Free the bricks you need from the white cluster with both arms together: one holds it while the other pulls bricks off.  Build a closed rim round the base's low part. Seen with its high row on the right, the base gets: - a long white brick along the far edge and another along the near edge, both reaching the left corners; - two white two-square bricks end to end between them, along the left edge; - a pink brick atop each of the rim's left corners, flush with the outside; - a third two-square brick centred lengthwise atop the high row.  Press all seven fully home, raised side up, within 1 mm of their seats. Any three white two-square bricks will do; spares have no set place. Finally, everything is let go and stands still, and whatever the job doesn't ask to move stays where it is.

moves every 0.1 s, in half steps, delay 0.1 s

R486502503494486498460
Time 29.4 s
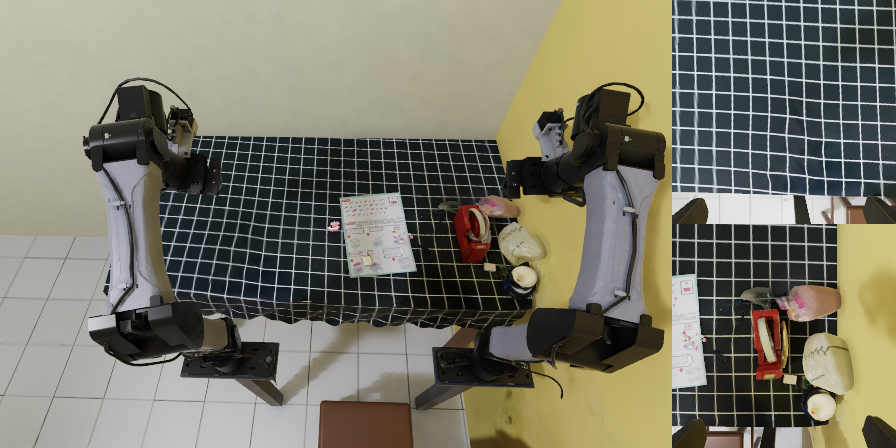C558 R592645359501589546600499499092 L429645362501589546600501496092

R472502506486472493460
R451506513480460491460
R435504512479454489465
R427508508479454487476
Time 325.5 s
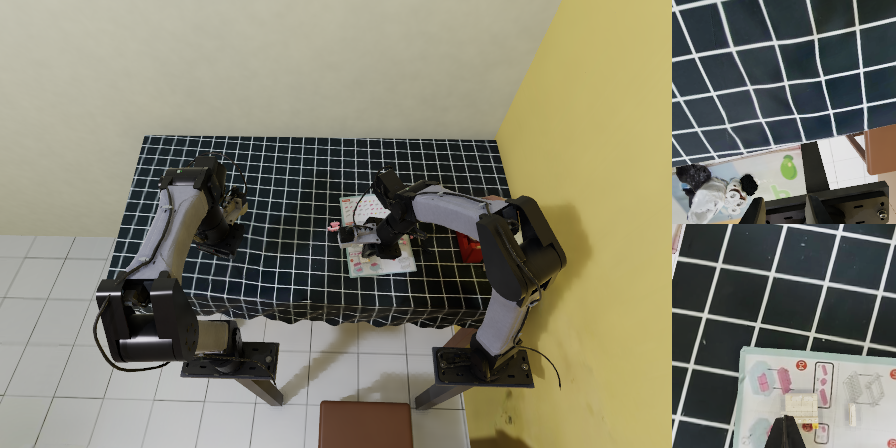C558 R515709352455589490481502598001 L437687343500600499596500472025

R500504496
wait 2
R518504507
R531504518
R539504524
R533504520
R525504515
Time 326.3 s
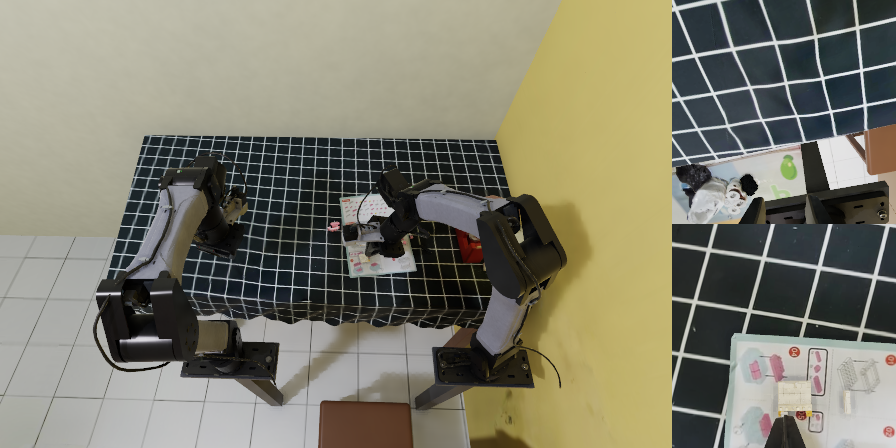C558 R518710355455589491482501598001 L437687343500600499596500472025

R520502509
R522504509
R521504511
R520504509
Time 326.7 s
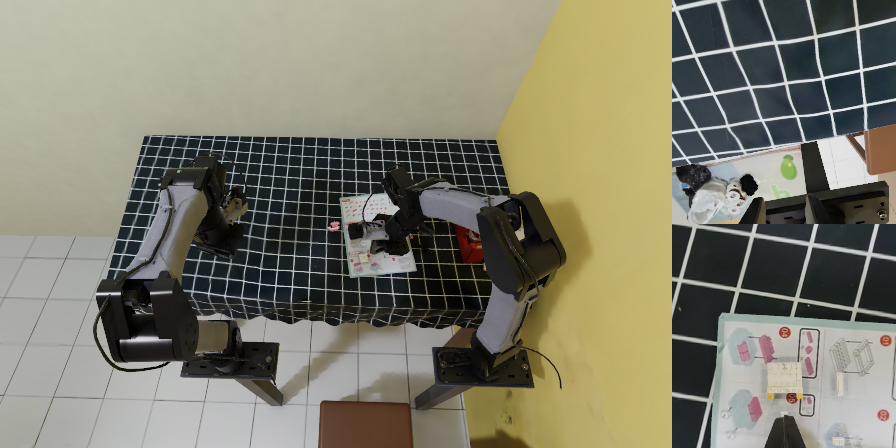C558 R521711356456589491482501598001 L437687343500600499596500472025

R518504507
R518502507
R514500505
R508498502
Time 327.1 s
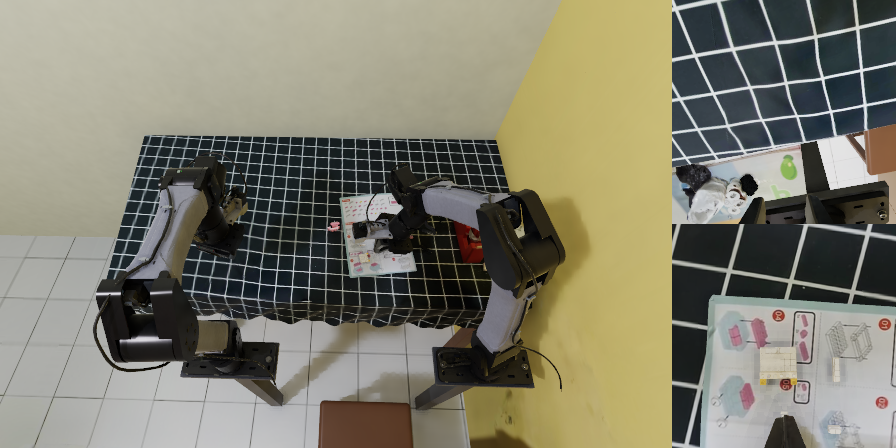C558 R524713358456589491482501598001 L437687343500600499596500472025

R504496500
R504494500
R502494500
R502494500
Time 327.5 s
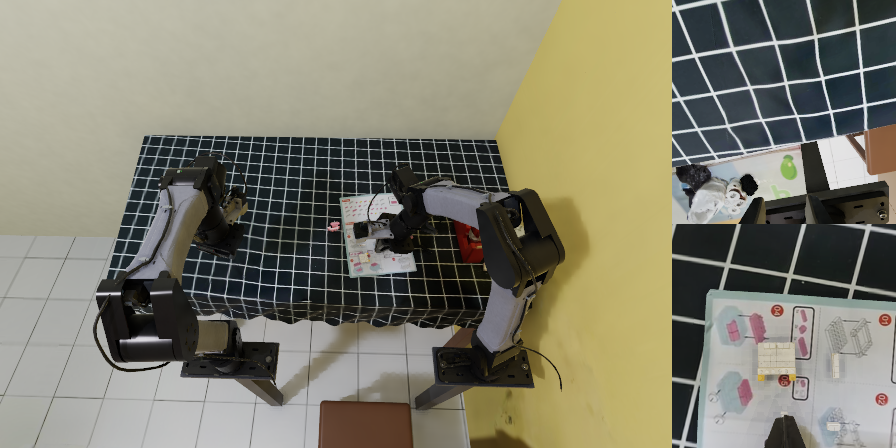C558 R524713358456589491481501598001 L437687343500600499596500472025

R502494500
R502494500
R502494500
R502492500
R500492498
R498492498
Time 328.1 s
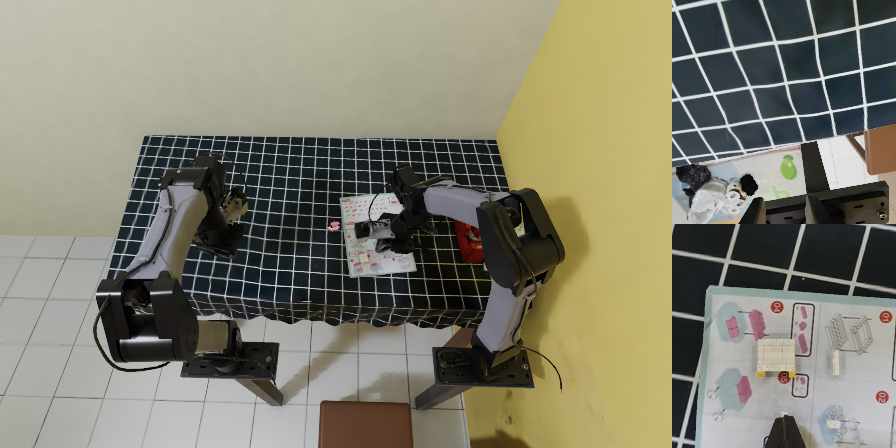C558 R525714358456589491481501598001 L437687343500600499596500472025

R498492498
R498492498
R498492498
R498492498
R498492500
R498492500
